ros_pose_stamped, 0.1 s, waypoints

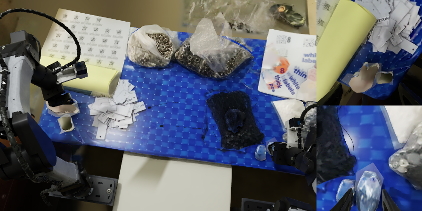R 214 -310 37, 42 14 -90, 5 -99 -13, 45. L 280 400 142, 13 -22 -97, -87 -50 0, 85. Camera -15 56 900, 35 6 -93, 14 -99 -1
right_pose: {position: {x: 0.2140, y: -0.3098, z: 0.0374}, orientation: {x: -0.974, y: -0.008, z: -0.214, w: 0.068}}
right_gripper: {position: 0.0452}
left_pose: {position: {x: 0.2803, y: 0.4004, z: 0.1417}, orientation: {x: 0.859, y: -0.496, z: 0.111, w: 0.063}}
left_gripper: {position: 0.0849}

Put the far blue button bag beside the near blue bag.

right_pose: {position: {x: 0.2151, y: -0.3346, z: 0.1312}, orientation: {x: -0.976, y: -0.008, z: -0.211, w: 0.056}}
right_gripper: {position: 0.0866}
left_pose: {position: {x: 0.2801, y: 0.4005, z: 0.1412}, orientation: {x: 0.859, y: -0.496, z: 0.111, w: 0.064}}
left_gripper: {position: 0.0850}
